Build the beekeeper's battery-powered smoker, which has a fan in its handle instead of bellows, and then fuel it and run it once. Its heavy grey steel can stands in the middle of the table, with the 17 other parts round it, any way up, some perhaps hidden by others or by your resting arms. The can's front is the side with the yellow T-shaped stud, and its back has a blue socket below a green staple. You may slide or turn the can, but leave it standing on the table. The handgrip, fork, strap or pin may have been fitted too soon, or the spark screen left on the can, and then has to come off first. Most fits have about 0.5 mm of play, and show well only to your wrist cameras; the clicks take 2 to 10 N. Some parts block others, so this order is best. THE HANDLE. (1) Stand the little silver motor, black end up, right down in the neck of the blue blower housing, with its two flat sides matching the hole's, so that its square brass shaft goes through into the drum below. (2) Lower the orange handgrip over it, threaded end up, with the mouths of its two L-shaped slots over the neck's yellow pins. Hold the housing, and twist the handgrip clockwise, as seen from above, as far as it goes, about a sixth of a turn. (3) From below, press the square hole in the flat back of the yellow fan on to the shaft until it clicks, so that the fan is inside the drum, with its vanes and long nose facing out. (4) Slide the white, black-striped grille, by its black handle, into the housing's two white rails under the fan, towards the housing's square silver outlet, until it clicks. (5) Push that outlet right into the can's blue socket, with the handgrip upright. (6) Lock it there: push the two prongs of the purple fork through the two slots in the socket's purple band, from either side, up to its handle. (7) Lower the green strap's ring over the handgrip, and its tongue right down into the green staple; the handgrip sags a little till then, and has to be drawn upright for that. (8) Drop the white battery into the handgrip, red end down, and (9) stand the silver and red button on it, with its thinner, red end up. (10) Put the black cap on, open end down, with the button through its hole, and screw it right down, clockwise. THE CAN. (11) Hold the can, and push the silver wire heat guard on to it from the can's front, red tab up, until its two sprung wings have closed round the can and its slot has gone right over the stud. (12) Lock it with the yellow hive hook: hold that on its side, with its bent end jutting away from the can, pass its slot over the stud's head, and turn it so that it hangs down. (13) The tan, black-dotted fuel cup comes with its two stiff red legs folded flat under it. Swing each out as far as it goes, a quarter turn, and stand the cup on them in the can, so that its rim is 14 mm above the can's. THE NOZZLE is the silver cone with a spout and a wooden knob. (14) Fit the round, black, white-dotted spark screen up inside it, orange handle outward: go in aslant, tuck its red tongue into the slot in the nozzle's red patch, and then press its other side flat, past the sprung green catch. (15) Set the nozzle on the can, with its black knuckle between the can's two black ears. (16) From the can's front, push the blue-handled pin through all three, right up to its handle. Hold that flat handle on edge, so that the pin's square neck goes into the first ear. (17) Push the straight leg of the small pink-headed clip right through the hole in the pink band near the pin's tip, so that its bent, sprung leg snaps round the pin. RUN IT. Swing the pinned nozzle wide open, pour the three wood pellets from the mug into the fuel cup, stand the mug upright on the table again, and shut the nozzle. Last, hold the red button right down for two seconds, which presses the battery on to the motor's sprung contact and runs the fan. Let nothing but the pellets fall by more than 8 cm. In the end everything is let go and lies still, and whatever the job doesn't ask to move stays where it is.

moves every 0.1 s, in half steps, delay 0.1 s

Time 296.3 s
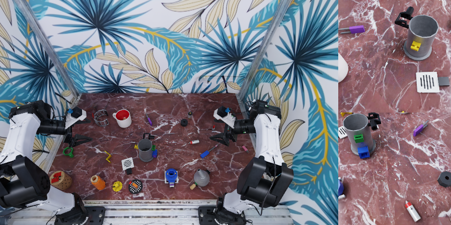C551 R548657353426560528535499594095 L418659350575561525534497406095

R484482487500496516500 L514474499504504486500
R486484489498498517500 L514476501501502486500
R487486490497498515500 L513476503501500486500
R487486490497500515500 L513476503500500484500
R487486490495500517500 L511478501500500484500
